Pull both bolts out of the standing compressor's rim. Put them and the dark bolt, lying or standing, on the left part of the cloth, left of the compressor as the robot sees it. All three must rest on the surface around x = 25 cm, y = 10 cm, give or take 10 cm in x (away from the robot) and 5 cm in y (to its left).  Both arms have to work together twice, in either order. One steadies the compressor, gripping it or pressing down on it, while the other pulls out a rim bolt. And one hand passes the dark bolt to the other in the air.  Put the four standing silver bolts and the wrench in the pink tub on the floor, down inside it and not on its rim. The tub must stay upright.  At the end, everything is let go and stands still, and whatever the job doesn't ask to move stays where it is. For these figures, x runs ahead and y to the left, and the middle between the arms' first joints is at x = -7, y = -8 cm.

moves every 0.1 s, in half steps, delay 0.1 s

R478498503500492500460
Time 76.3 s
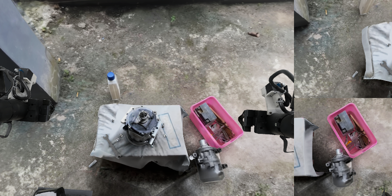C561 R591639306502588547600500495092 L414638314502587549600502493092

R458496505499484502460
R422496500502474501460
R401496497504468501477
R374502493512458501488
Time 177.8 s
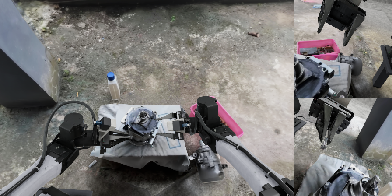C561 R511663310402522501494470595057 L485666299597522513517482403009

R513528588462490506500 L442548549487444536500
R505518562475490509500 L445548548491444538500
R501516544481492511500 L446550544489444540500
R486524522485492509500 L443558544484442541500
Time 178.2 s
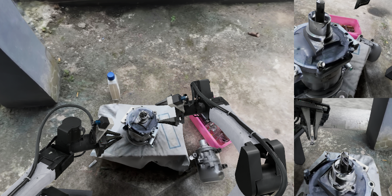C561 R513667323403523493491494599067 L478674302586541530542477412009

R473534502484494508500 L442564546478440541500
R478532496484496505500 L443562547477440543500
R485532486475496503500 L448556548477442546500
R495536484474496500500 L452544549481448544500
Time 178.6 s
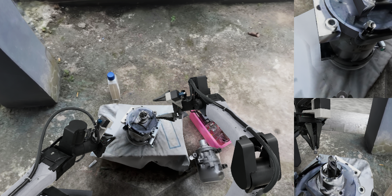C561 R511666327402520492490491599067 L468689305560567543572479434009

R497536485479496501500 L456538547486452545500
R497536488482496501500 L463534542489460540500
R495534491483498502500 L470532535493468535500
R495534491485496503500 L476532527496476528500
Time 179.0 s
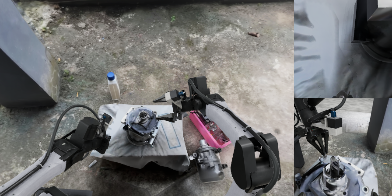C561 R511667327402520491490495599067 L462698308533584543587490452009

R496536489482496501500 L481534518498482522500
R497536485482496501500 L489530514500488513500
R496534489484496501500 L495530514501494508500
R496532489486496502500 L494536508501496506500
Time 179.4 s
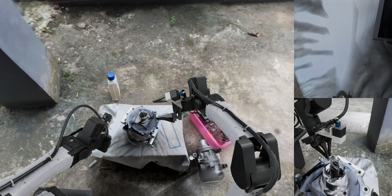C561 R511667327402520491490496599067 L460703310522587544591497459009

R495532491486496502500 L489542501498496506500
R496532492488496503500 L490530500498496506500
R496532492488496503500 L494518501498498506500
R496532492488496503500 L498510503
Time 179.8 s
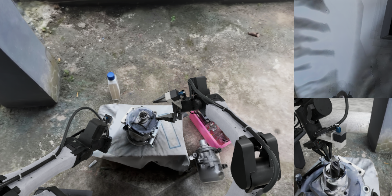C561 R511667326402520491490497599067 L459707310521587544592498460009

R496532492488496503500 L498510503
R496532492488496503500 L498508503
R496530492489498501500 L498508503
R497520490492498501500 L498508503
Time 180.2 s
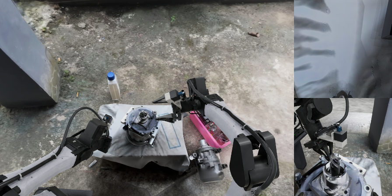C561 R511669326402519489489499599067 L459707310521587544592498460009

R498510493493500499500 L498508503
R499506494493500499500 L498508503
R499506494493500499500 L499506502
R499506494493500499500
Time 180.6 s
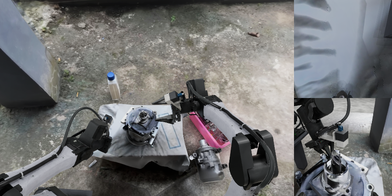C561 R510670326402518489489499599067 L458708310519588543592499461009

R499506494494500498500
R499506494
R499506494
R500506497
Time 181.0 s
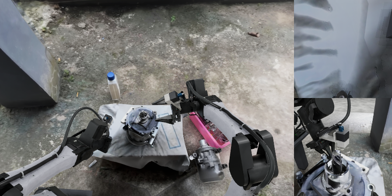C561 R510670326402518489489500599067 L458708311519588544592500461009

R500506497
R500506497
R500506497
R500506497 L502500501500500500514
R500506497 L502500501500500500513
R500504497 L500498503500500500507
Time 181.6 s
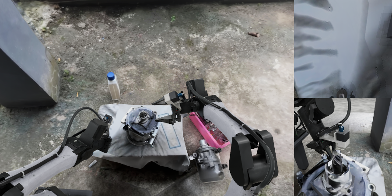C561 R510670326402518489488501599067 L458709311519588544592500461018

R500506497
R500504497
R500504497
R500506497 L507468508505500496500
R501504498 L510438513509500495500
R500504497 L517404513511500493500
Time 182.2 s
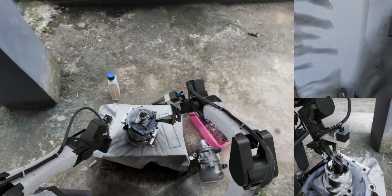C561 R510670326402518488488501599067 L458708310518589543592500461022

R500504500 L526376515513500490500
R500504500 L550362511515496487500
R500504500 L568360504514490485500
L586370501511488489508
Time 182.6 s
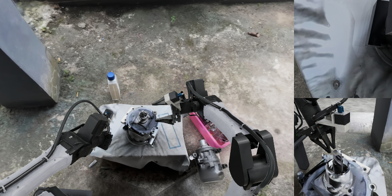C561 R510670325402518488488501599067 L461695311519588544592500460022

L590382501509486492508
R500504500 L583404504509484495505
L572422505508482496500
L554442506510482497500
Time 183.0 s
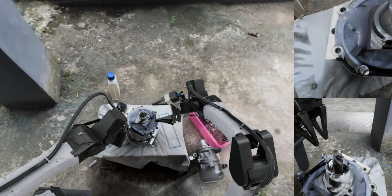C561 R510670325402518488488502599067 L478675309521585548592499461030

L544454509511484496500
L519492512507486501500
L501520516503488502500
L493520512500490503500
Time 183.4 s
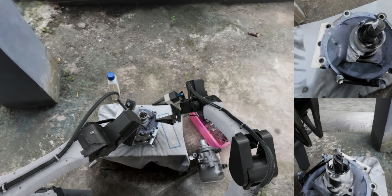C561 R510671325402518488488502599067 L486670310519583552594500466030

L491516505500494503500
L492510501
L493508499
L493506499
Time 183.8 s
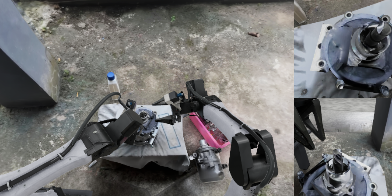C561 R510671325402518488488502599067 L486672311518583553595500467030

L493506499
L493508499
L494506498
L496504499
L497502500
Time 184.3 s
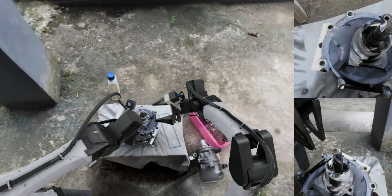C561 R510671325402519488489502599067 L486672311517583553595501468030

L497504500
L497502500
L497504500
L497504500
L496504499
L496504499
L496504499
L497502500
L497502500
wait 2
R485486491505498504500 L497514508
R468472480509498505500 L495526514500496500500
R457476474 L495536514
R456474476 L495542514
R464478485491502498500 L496536512
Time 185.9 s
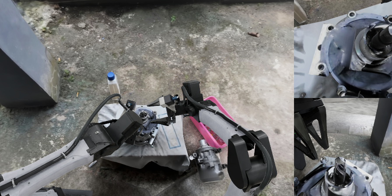C561 R504671324402517487486494599067 L486676313518582554595500469030

R470488490490504497500 L495530509
R475492493491504498500 L496520505
R479496494492504497500 L500514500498502503500
R488498496492504497500 L500510500
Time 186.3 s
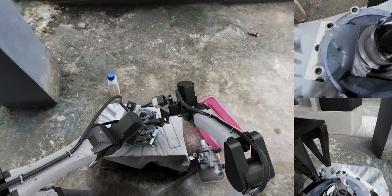C561 R499671323402517486485496599067 L486680313517583554595501470030

R496500499494504498500 L500508500
R500498500496504499500 L500506500
L500504500
R505508504494504498500 L500504500
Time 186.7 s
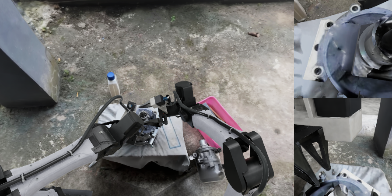C561 R497671322402517487486499599067 L486680313516583554595501470030

R507516508494506498500 L500504500
R507516508495504496460 L500504500
R506514505494504498460 L500504500
R505508504497504498460
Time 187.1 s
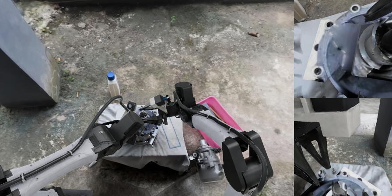C561 R497672323402518487487501599048 L486680313516583554595501470030

R505508504497504498460
R505508504497504498460
R505508504
R505508504
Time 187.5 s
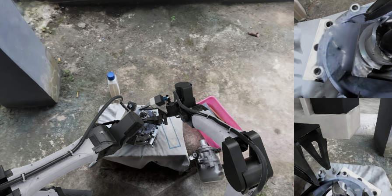C561 R497672323402518487487501599048 L486681313516583553595501469030

R506508505
R505508504
R503508502
R503508502
R503508502
R503508502
R503508502
R502508501
R503508502
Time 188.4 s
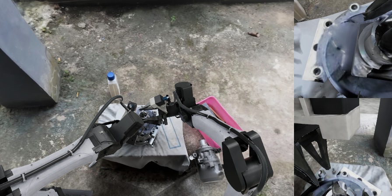C561 R497672323402518487487501599048 L486681313516583553595501469030

R503508502
R502508501
R502508501
R502508501
R502508501 L500500500500500500470
R502508501 L500500500500500500470
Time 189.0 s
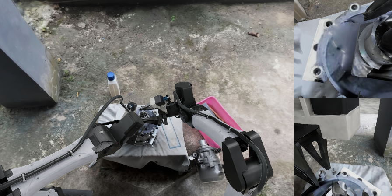C561 R497672323402517487487501599048 L486681313516583553595501469020

R502508501 L500500500500500500491
R503506500 L500500500500500500491
R503506500 L500500500500500500491
R503506500
R503506500
R503506500
R503506500
R503506500
R503506500
R503506500
R502506501
R503506500
R503506500
R502506501
R502506501
R503506500
R502504501 L502474504502500497491
R502504501 L502446507505500494491
R502504501 L495428509503500492491
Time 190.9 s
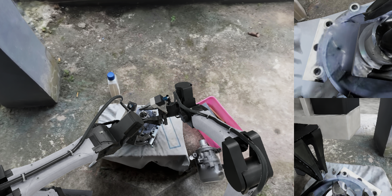C561 R497672323402517487487501599048 L486680313516583553595501469010

L490412513502500491491
L471434515492502494491
L461456515484506495491
L432494519468510498491
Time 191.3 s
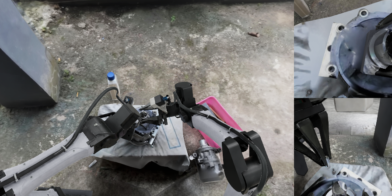C561 R497672323402517487487501599048 L481675315514587548596501470010

L417520522457514500491
L415552535451518498491
L423576544448524495491
L449586544450526499491
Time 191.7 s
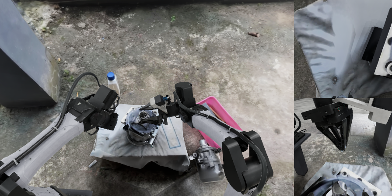C561 R497672323402517487487501599048 L463682320509597524596497473010

L470582542455526506491
L503568532470526512491
L518558526480522520491
L516546512489516517491
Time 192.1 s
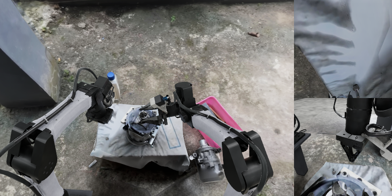C561 R497672323402517487487501599048 L456699326504600495594494466010

L509540505493510515491
L503532502498506509491
L502528504501504506491
L499530504
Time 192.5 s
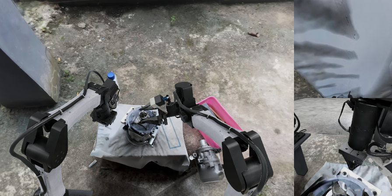C561 R497672323402517487487501599048 L456706325498599489593498463010

L496532499
L495524496
L498512496
L501504498
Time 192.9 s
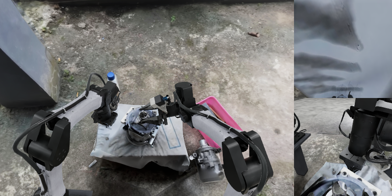C561 R497672323402517487487501599048 L456711326498599490592498462010

hold
hold
hold
hold
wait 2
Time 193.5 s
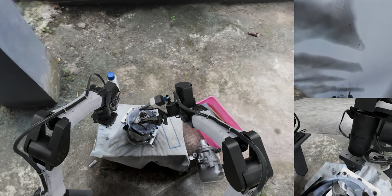C561 R497672323402517487487501599048 L456711326497599490592499461010

hold
hold
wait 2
L502500501500498500514
L502500501500498500514
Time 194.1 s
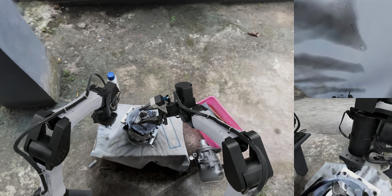C561 R497672323402517487487501599048 L456711326496599490592499461011

L502500501500498500511
hold
hold
hold
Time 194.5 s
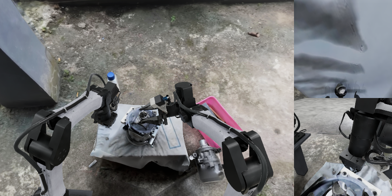C561 R497672323402517487487501599048 L456712326496599489592499461023

L505462509507500498500
L510428520514500495500
L511400516516494492500
L509380507516488489500
L512380484515474484500
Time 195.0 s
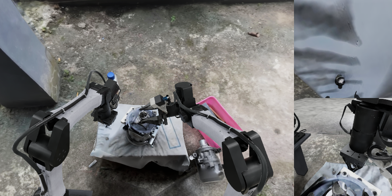C561 R497672323402517487487501599048 L456708327496599490592500461023

L520392468517464478500
L534400446517450478500
L545404426514440478500
L571400421519432485508
